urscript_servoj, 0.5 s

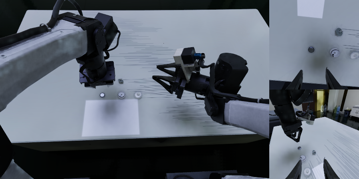R joints -3 88 28 40 -64 -17, 334 -97 159, 46 87 -15, 88 -47 -2, 37. L joints -24 108 84 -63 -2 -29, 333 91 95, 8 1 -100, 9 -100 -1, 40. Camera 64 0 561, 47 -4 -88, -5 -100 3
servoj([-0.0542, 1.5404, 0.4930, 0.6912, -1.1119, -0.2917]) # right
rq_move(152) # right
servoj([-0.4147, 1.8797, 1.4638, -1.1025, -0.0340, -0.5035]) # left
rq_move(144) # left

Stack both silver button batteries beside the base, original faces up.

halt
